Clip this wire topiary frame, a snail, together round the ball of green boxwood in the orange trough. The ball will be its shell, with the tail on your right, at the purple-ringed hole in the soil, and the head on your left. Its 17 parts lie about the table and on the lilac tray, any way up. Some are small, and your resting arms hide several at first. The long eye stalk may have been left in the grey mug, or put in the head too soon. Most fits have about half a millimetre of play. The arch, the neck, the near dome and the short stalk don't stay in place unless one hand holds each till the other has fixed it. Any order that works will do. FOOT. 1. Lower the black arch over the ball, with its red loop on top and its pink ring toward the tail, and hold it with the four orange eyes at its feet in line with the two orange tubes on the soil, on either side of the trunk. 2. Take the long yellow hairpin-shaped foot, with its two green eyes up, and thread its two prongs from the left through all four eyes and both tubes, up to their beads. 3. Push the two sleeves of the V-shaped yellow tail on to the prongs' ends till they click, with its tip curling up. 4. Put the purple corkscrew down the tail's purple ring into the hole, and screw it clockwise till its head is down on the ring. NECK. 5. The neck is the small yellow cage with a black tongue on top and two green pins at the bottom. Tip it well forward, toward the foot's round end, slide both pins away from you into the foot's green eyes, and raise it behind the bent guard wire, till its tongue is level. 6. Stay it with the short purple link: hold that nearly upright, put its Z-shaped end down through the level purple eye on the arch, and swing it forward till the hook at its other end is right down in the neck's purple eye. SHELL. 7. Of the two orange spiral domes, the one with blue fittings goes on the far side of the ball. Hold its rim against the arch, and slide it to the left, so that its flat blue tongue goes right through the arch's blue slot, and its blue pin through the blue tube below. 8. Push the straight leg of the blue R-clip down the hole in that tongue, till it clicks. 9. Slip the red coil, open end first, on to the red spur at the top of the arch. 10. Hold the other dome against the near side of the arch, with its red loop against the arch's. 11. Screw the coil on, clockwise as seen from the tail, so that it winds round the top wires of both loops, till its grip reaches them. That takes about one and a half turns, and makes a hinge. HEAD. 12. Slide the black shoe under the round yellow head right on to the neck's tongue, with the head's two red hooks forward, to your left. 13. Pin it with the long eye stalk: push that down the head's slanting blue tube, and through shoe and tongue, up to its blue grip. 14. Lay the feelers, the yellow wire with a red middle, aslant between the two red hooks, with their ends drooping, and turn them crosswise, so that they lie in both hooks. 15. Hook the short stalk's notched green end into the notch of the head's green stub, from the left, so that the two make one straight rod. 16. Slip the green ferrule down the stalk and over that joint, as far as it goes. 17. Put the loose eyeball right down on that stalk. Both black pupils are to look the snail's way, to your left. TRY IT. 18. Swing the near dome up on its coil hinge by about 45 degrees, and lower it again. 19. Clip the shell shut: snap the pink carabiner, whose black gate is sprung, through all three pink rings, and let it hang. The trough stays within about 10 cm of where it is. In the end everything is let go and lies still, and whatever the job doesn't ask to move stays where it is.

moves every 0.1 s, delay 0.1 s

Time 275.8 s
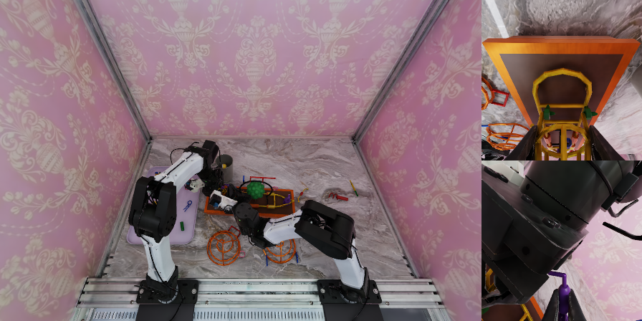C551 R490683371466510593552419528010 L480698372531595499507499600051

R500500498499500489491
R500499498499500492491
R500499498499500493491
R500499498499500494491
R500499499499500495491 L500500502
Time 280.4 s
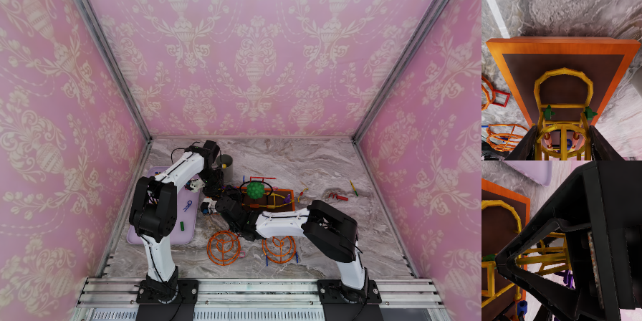C551 R489686371480532593492405531019 L480698371530595498506500600051

R499497500499501506500
R499497500499501505500
R499497500499501505500
R501494492499500504500
R503492485
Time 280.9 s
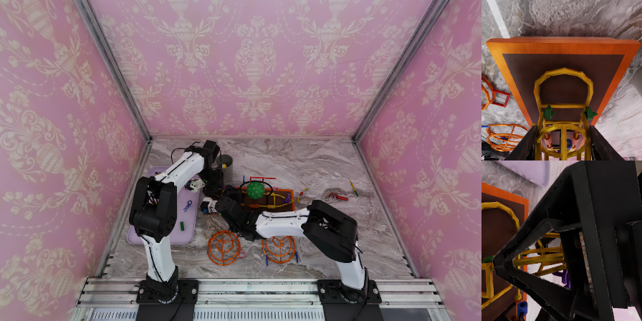C551 R489686371480532593495405531018 L480698371530595498506500600051

R503492485
R505491481
R505490482
R507488482
R506482486502502502500
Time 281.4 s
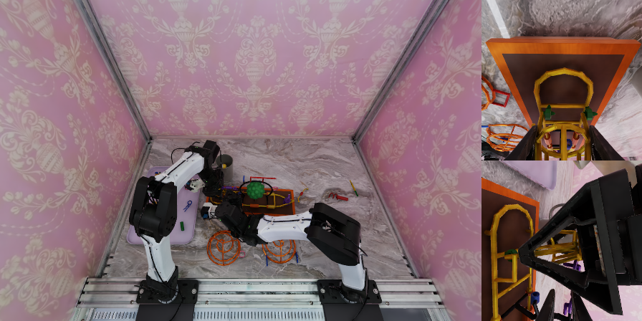C551 R489687366479534592494406534018 L480698371530595498506500600051

R506476490503502504500
R506475492504503505500
R506477492504503505500
R506479492504502504500
R505479492503502504500
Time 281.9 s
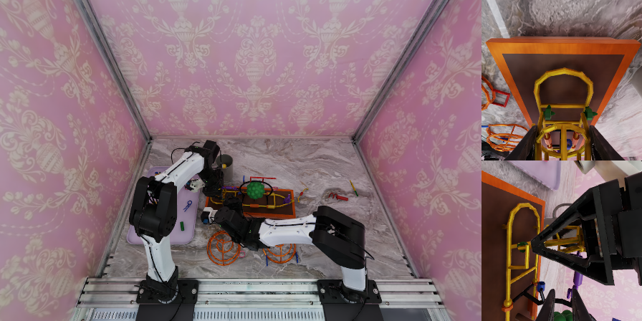C551 R490687361479535591492406534018 L480698371530595498506500600051

R505479496503502504500
R504479498504502505500
R503480500504502505500
R503480500504502505500
R502479500504502505500
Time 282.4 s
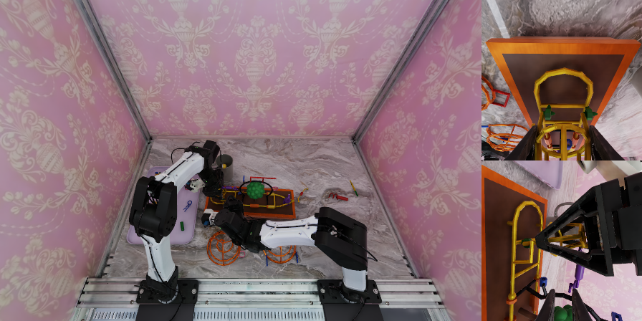C551 R491687359480536591492407535018 L480698371530595498506500600051

R502479500504502505500
R502482500503502505500
R501487500502501504500
R500494500
hold
